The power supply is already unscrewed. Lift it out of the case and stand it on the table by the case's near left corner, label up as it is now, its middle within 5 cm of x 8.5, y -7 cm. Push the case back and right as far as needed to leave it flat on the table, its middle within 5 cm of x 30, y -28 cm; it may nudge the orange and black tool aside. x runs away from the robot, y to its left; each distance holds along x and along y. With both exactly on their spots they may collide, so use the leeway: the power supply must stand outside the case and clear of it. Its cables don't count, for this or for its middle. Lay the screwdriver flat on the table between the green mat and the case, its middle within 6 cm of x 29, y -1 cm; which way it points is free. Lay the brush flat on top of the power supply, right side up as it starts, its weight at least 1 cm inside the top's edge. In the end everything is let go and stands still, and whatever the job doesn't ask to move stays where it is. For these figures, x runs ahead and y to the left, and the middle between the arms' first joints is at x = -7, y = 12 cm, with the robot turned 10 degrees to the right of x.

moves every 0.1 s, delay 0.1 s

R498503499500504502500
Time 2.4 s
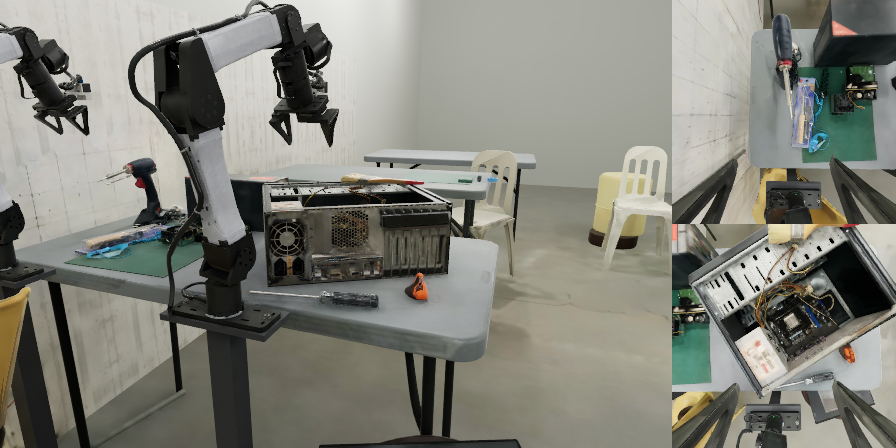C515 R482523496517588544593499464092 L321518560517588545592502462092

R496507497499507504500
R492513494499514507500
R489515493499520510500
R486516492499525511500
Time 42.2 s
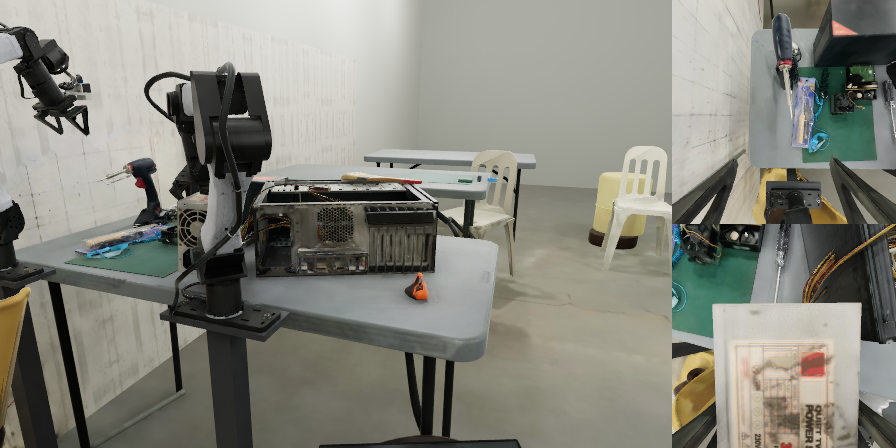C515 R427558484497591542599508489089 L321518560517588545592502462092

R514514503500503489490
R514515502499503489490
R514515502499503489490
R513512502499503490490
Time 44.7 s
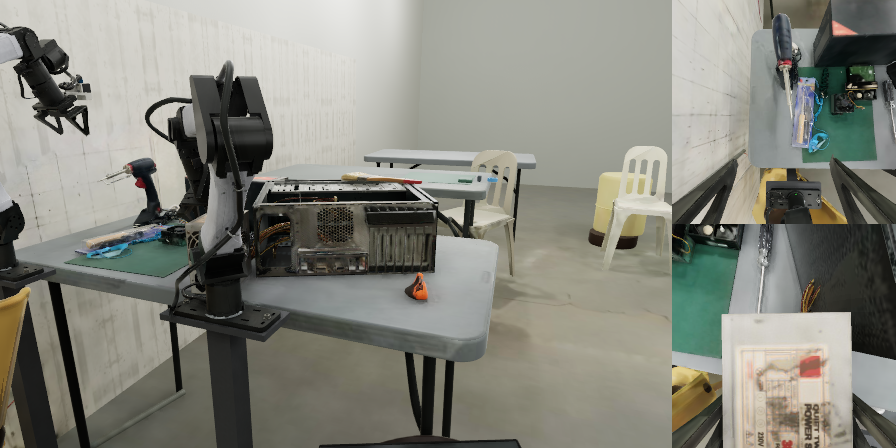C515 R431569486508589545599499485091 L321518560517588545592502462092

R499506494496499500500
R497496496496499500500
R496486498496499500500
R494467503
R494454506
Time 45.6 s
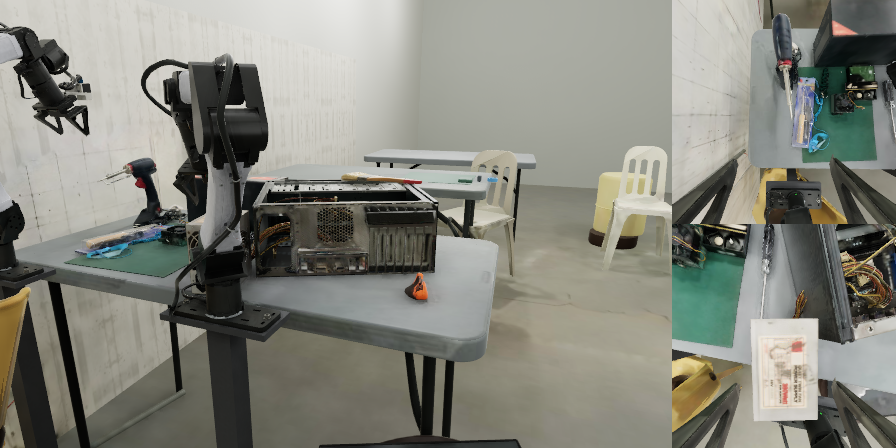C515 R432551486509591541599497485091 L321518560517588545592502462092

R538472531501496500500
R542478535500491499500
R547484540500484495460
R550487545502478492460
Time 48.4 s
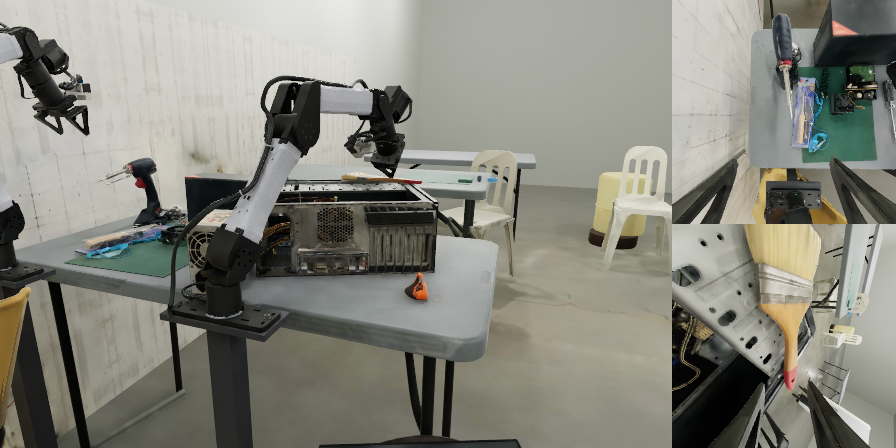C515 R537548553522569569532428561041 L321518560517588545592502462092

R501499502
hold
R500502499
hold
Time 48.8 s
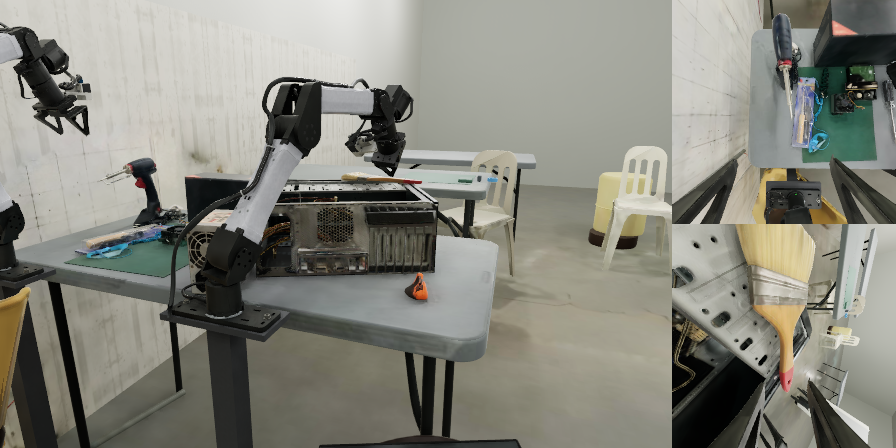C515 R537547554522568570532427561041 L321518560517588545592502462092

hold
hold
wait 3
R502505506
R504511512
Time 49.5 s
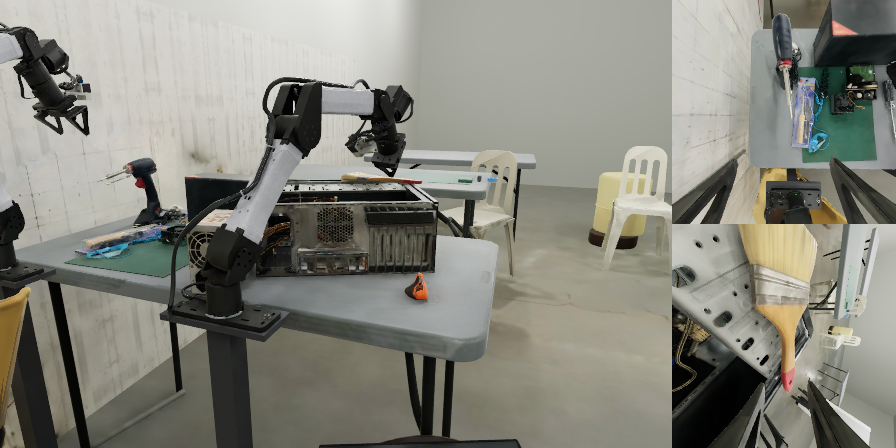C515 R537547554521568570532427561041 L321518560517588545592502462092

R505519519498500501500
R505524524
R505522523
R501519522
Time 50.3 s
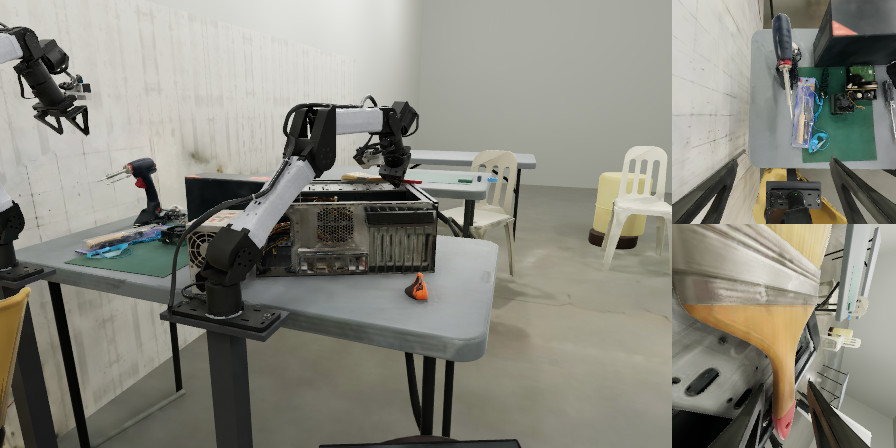C515 R543557565521568570531427561037 L321518560517588545592502462092

R496509504498502501494
R496507504
R495507503
R496507503
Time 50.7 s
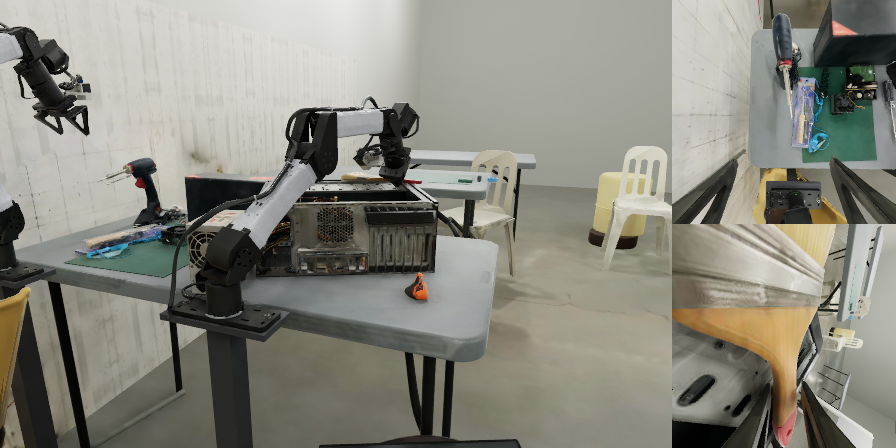C515 R543558565521569570531428562028 L321518560517588545592502462092

R496507503
R497507501
R498507500499500501472
R499507498498500501472
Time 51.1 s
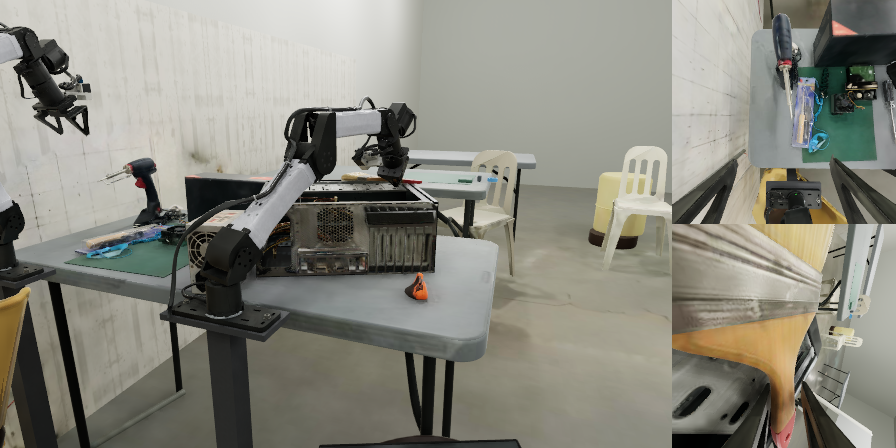C515 R542558566522569569532428561025 L321518560517588545592502462092

R498504498498500501480
R498504498498500501480
R498504498499500501480
R497496494
R495490489
R493480479
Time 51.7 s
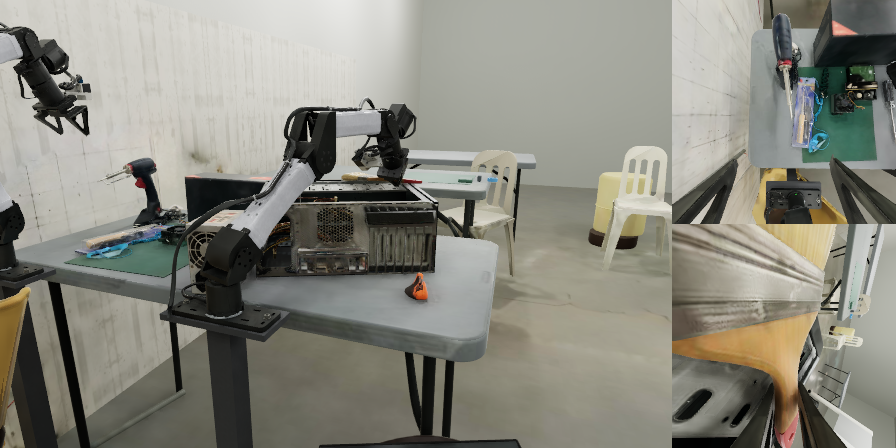C515 R542558566522569569532428561021 L321518560517588545592502462092

R492471472
R493467472
R496464476502499497490
R501464483504499496490
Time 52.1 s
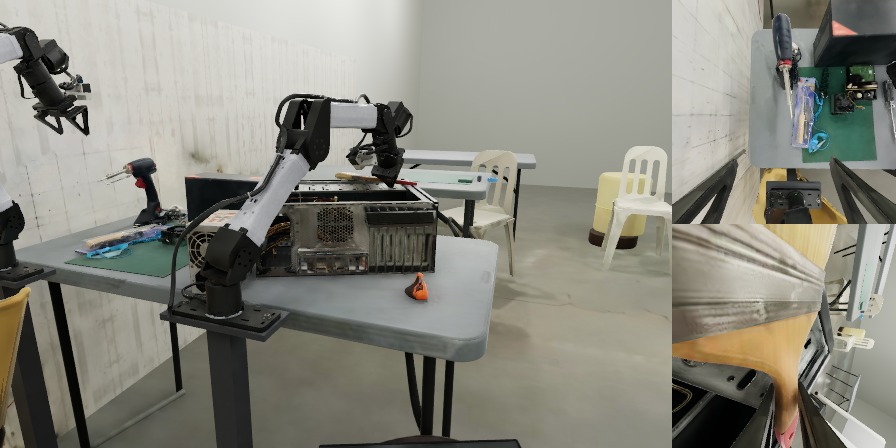C515 R537558559519573565536433565021 L321518560517588545592502462092

R504465489505499495490
R505466494506499495490
R504466495506498495490
R504466495506498495490
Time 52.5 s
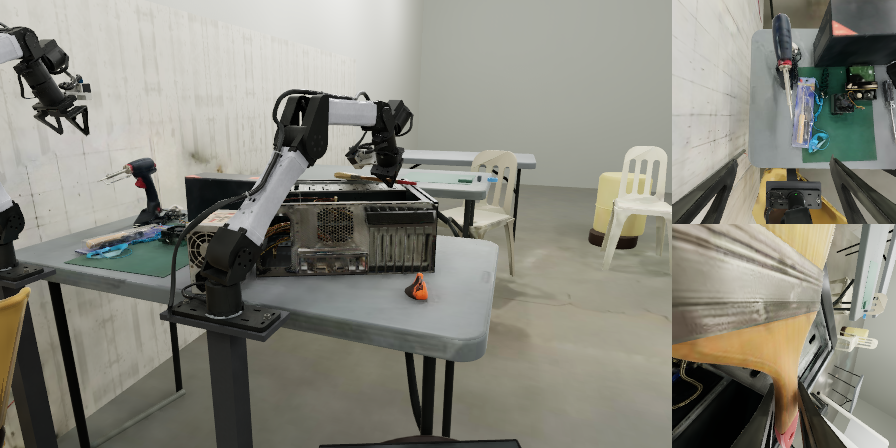C515 R537557557518574564536434566020 L321518560517588545592502462092

R504466495506499495490
R504468496506499495490
R501475499505499497490
R499487502504498499490
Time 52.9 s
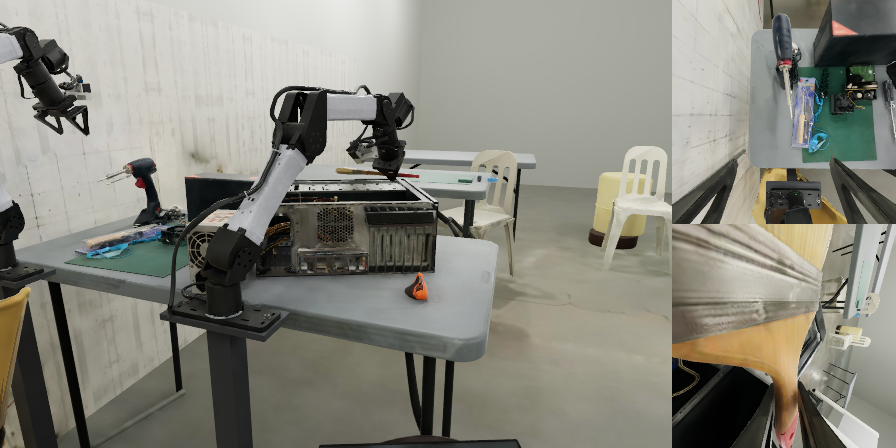C515 R538551555521572566533431564020 L321518560517588545592502462092

R499497504
R500500503
R501500502
R502501501
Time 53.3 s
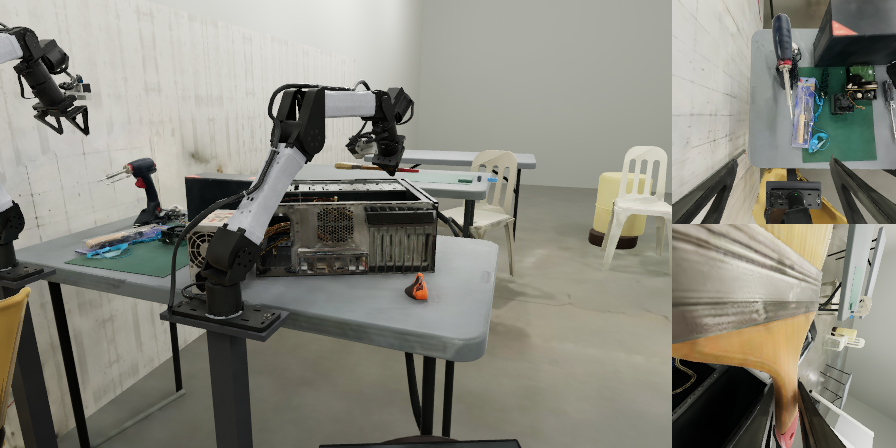C515 R537549556520570568532429563020 L321518560517588545592502462092

R502501501
R502501501
R501502501
R501501501
hold
R501502501
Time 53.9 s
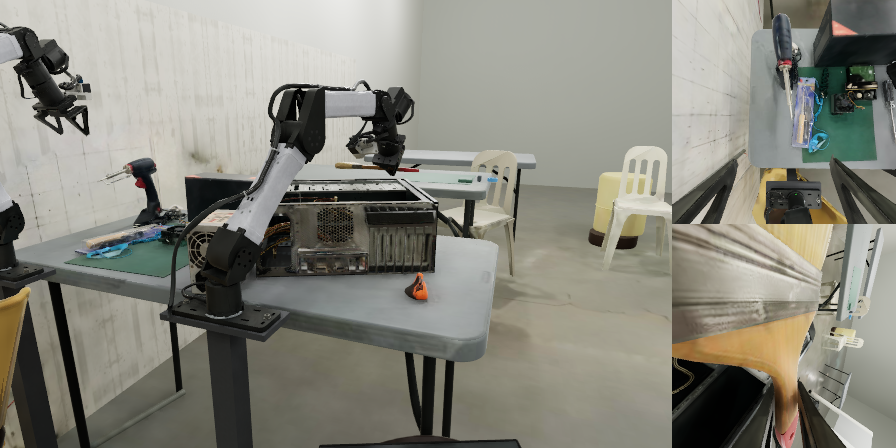C515 R538549556520570569532429563020 L321518560517588545592502462092

R501502501
hold
R500502500
R500503500
R500504500
R500503500
R490501494
R481499487
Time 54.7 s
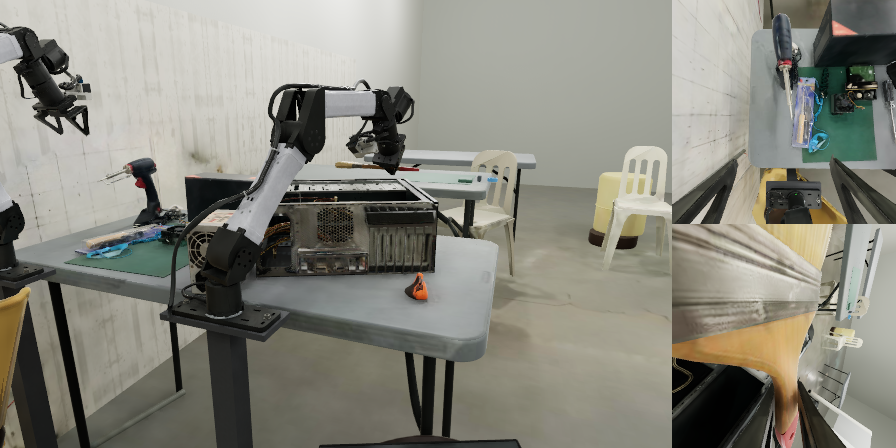C515 R538548556521569569532428562020 L321518560517588545592502462092

R462496472
R448483462
R440476453502500498490
R435478451502499498490
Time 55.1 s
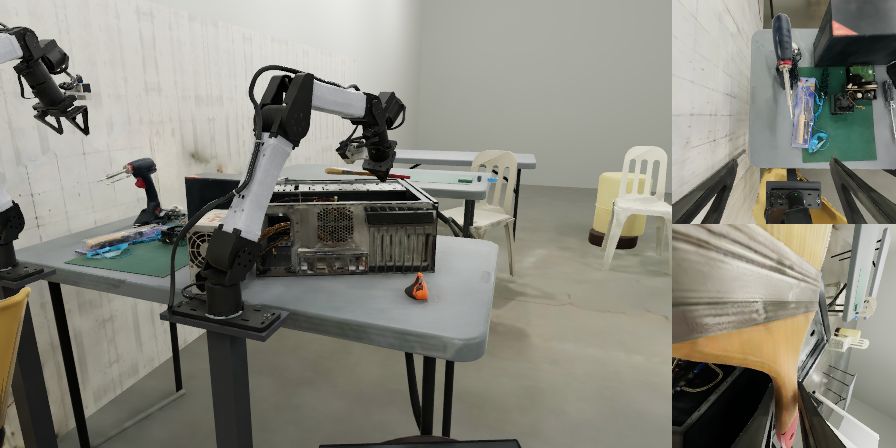C515 R528550547519571568533430564020 L321518560517588545592502462092

R435490447500499499490
R438499446499499500490
R440503445499499500490
R441503445499499500490
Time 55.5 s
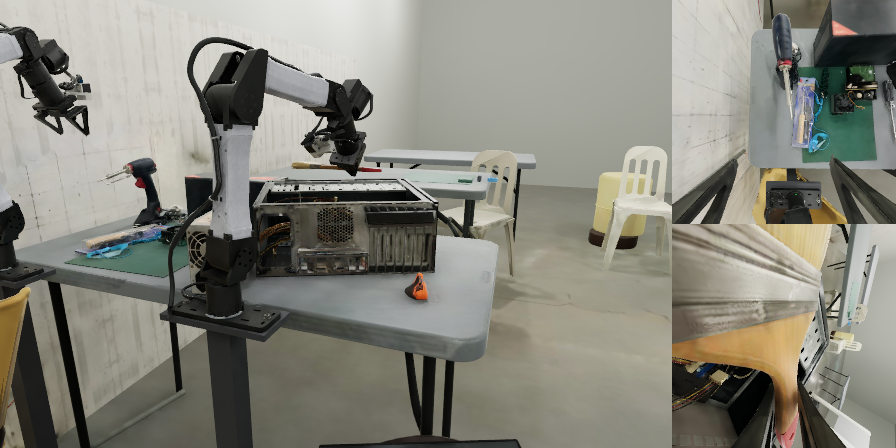C515 R507545530518569570530429563020 L321518560517588545592502462092

R441503445499499499490
R441506445499499500490
R442509444498499500490
R443511444497499501490
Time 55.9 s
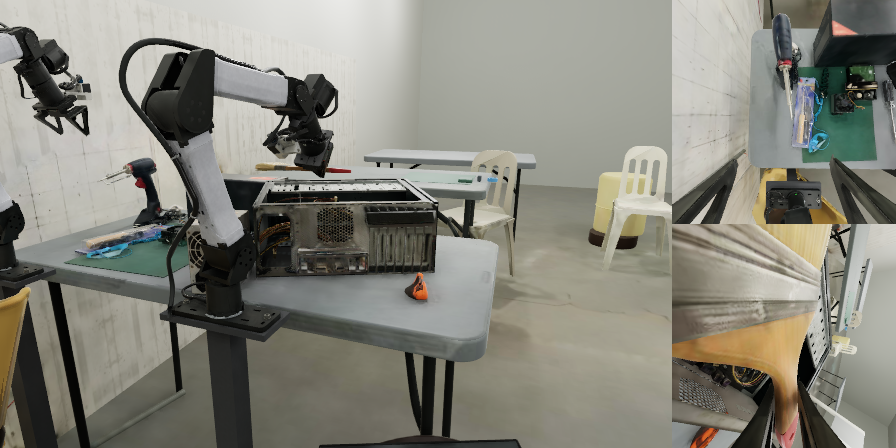C515 R488543512516568572526427563020 L321518560517588545592502462092

R444511444497499501490
R446512445
R450513447498501500490
R454514448498502500490
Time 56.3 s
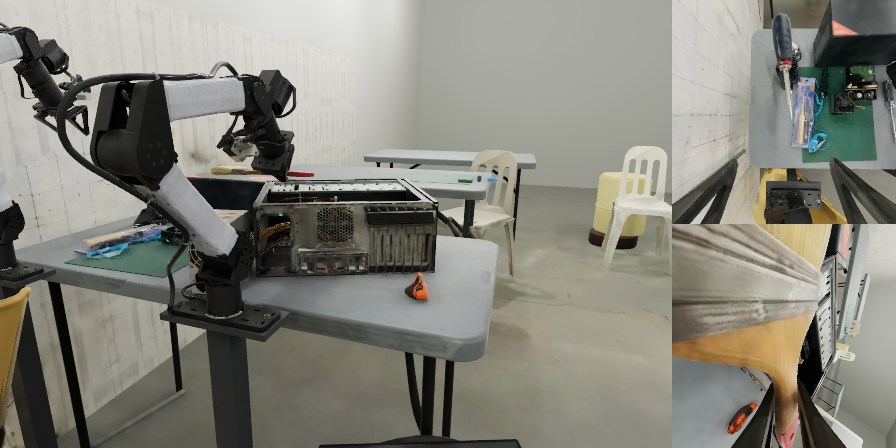C515 R466542494511568573522427565020 L321518560517588545592502462092

R467526457498505500490
R480538467497508500490
R495548478496511500490
R504548485497513499490
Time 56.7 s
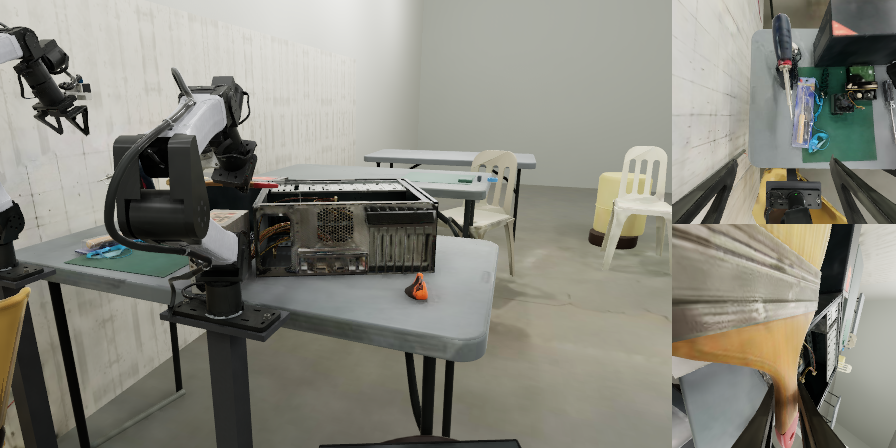C515 R450548481504567574517427566020 L321518560517588545592502462092

R511541493499513498490
R511533498500511498490
R511521500500508498490
R508515499500505498490
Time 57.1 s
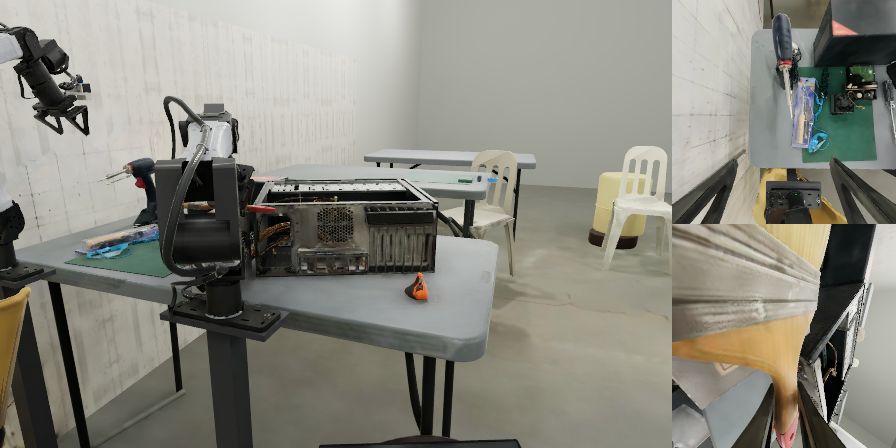C515 R450559478509569572522428566020 L321518560517588545592502462092

R506510499500504498524
R506509499499504498524
R506510499499504498519
R506510499499503498500
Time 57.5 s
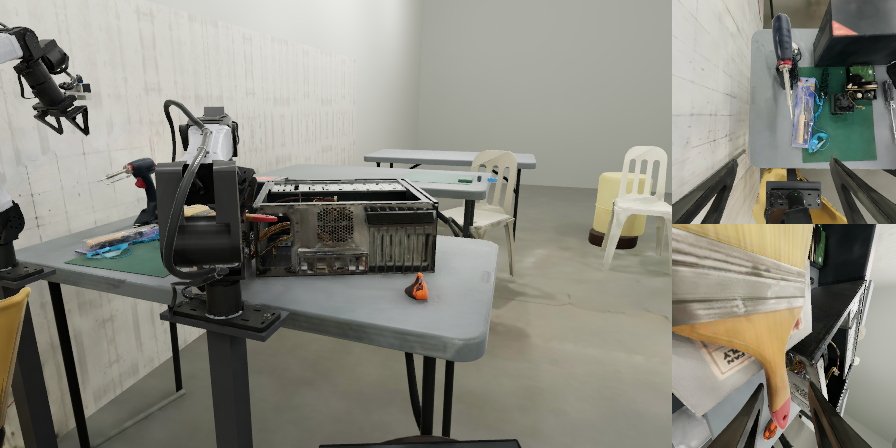C515 R450559479509568573524427565042 L321518560517588545592502462092

R505509498499502498500
R503505498
R501494492
R499484485
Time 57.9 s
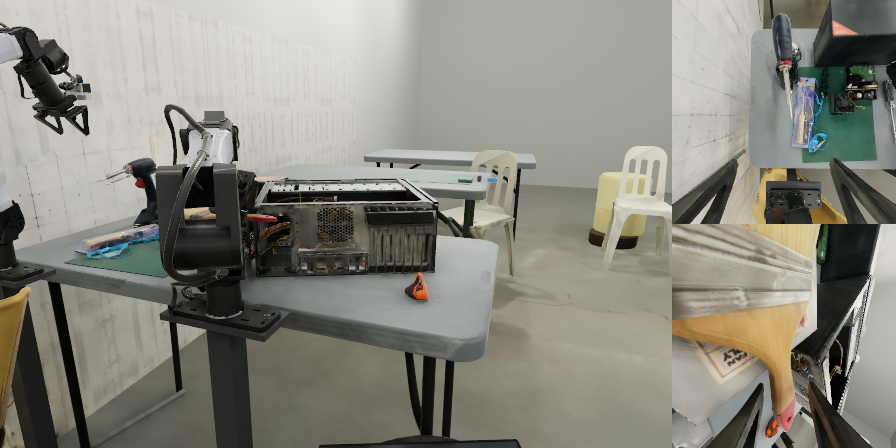C515 R451561478512568572524428565043 L321518560517588545592502462092

R499466482
R502445485505502501500
R510436497505504502500
R516437509503504501500
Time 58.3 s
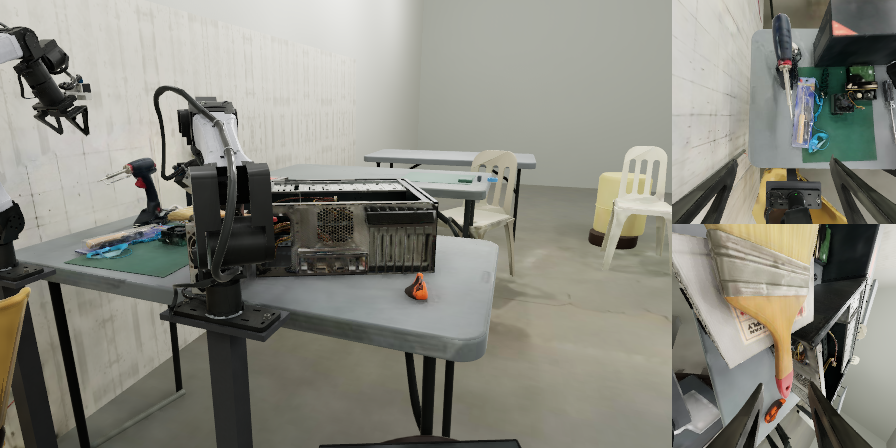C515 R451553472512569571523428566043 L321518560517588545592502462092

R511451512
R497462513500487500500
R489476510500485501500
R488484507501487501500
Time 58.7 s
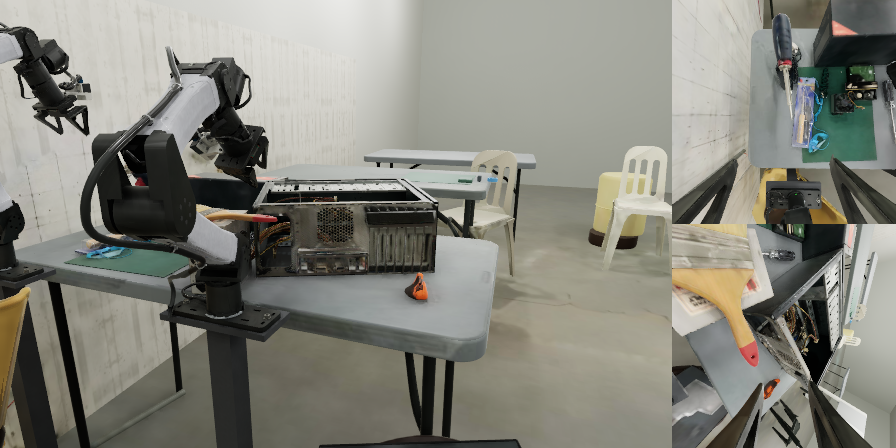C515 R459538474521569569530428563043 L321518560517588545592502462092

R488490504501489501500
R491492503501492501500
R493492502501494501500
R493492502501495501500
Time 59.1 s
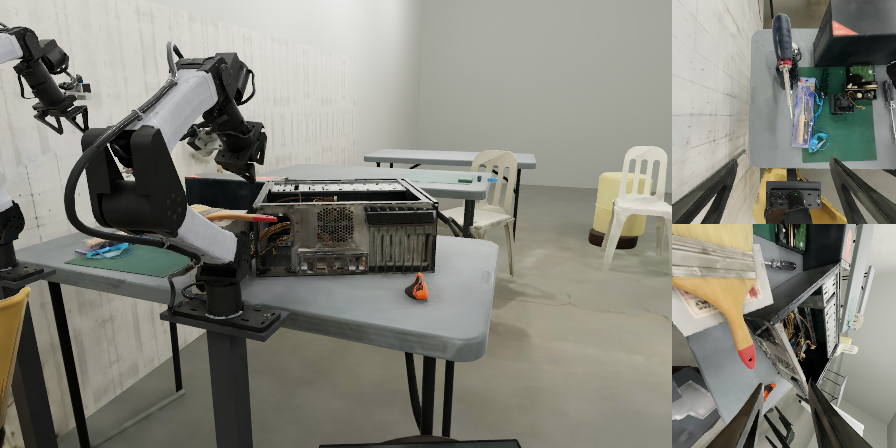C515 R457537475516569571526428564043 L321518560517588545592502462092

R495494501501496500500
R497497501
hold
hold
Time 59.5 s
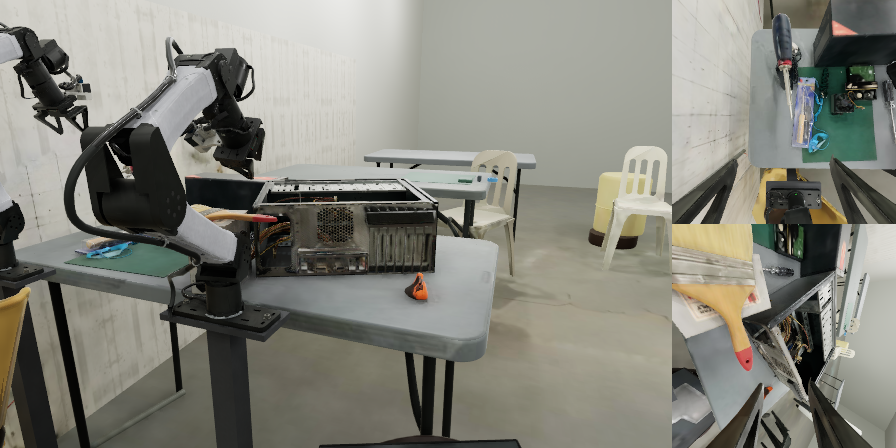C515 R456535475513568572524427564043 L321518560517588545592502462092

hold
hold
hold
hold
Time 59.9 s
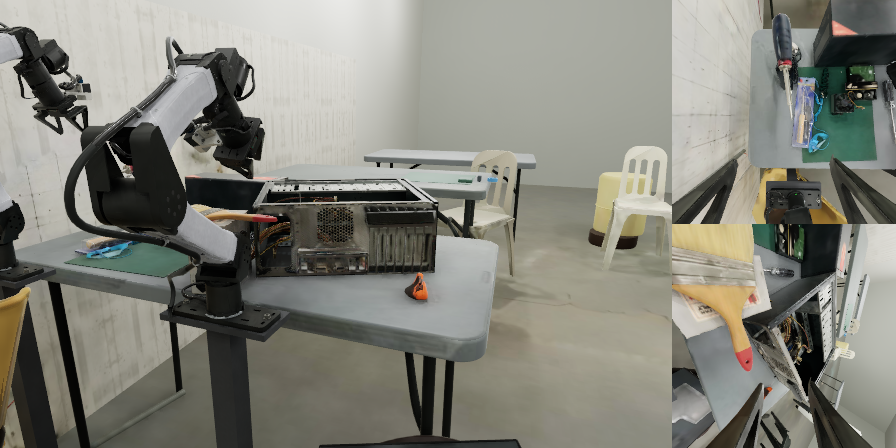C515 R456535475513568572523427565043 L321518560517588545592502462092

hold
hold
hold
hold
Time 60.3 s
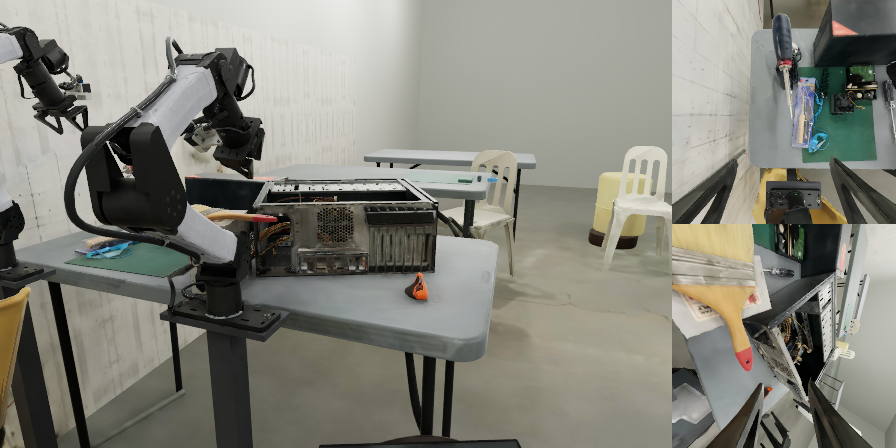C515 R456535475513568572523427565043 L321518560517588545592502462092

hold
hold
hold
hold
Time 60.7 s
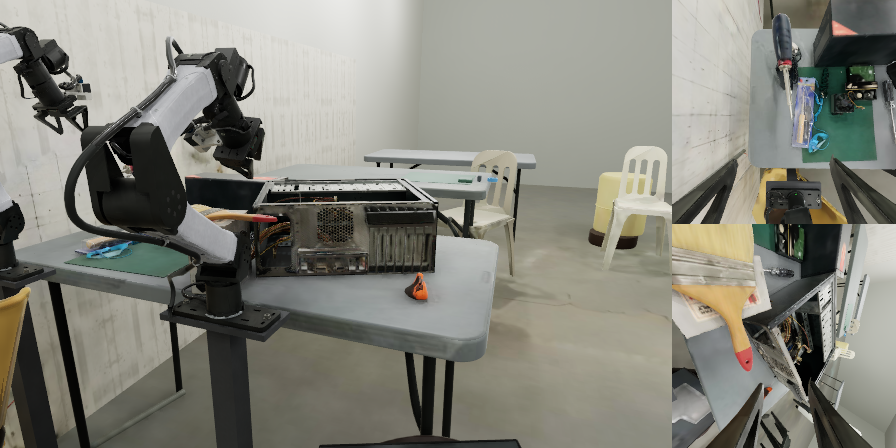C515 R456535475513568572523427565043 L321518560517588545592502462092

done
